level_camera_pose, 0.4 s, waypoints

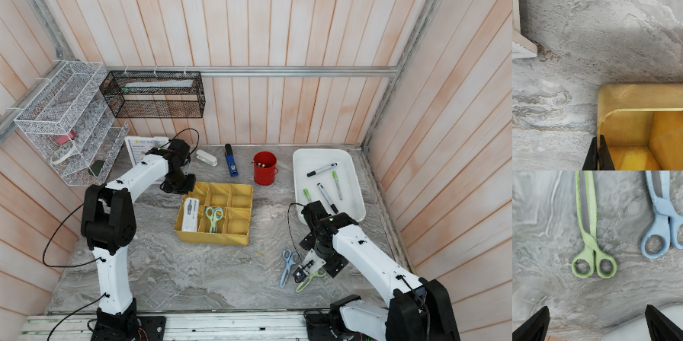R 202 805 304, 10 99 9, -64 0 77, 89. L -266 804 559, 3 98 19, 100 -1 -8, 3. Camera 878, 0 77 64, 100 0 0
R551701326510599509436500577089 L433701390503598519600499492003

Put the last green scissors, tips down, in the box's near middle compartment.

R551702323508599506436501577090 L433702388501599517600500491000
